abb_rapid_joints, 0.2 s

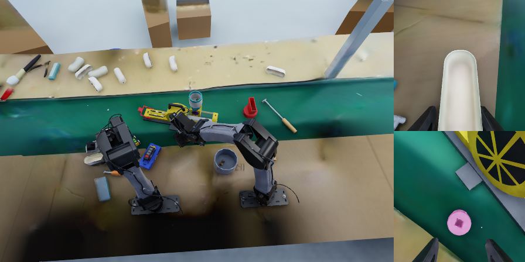R joints 51 107 69 -21 8 12, 300 105 45, 41 30 -86, 59 -81 0, 55. L joints 24 104 48 -22 -52 -75, 223 481 25, -21 77 -60, 97 25 -1, 48. Camera -193 49 982, 48 -1 -88, -6 -100 -2
T_ROB_R: MoveAbsJ [50.5,107.5,68.9,-20.7,7.8,11.6], vmax, fine, tool0;
T_ROB_R: g_MoveTo 54.8;
T_ROB_L: MoveAbsJ [24.2,103.6,48.0,-21.9,-51.5,-74.6], vmax, fine, tool0;
T_ROB_L: g_MoveTo 47.9;

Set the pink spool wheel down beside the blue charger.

T_ROB_R: MoveAbsJ [50.4,111.5,69.4,-15.7,7.5,11.5], vmax, fine, tool0;
T_ROB_R: g_MoveTo 55.1;
T_ROB_L: g_MoveTo 48.3;
